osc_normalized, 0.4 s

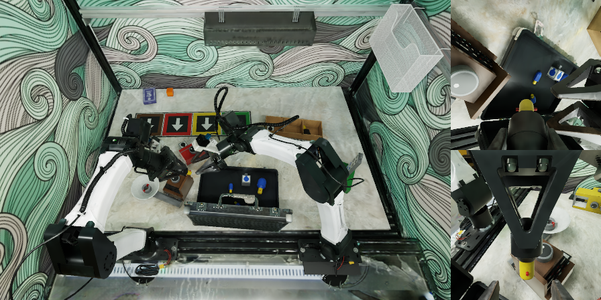R 244 140 159, -42 84 -33, 91 41 -11, 42. L 221 195 174, 16 -56 -81, 39 -72 57, 32. Camera -136 26 888, 52 2 -85, 1 -100 -2

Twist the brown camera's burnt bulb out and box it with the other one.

[-0.057, 0.094, -0.046, -0.016, 0.016, 0.002, 0.09, 0.000, 0.000, 0.000, 0.000, 0.000, 0.000, 0.65]
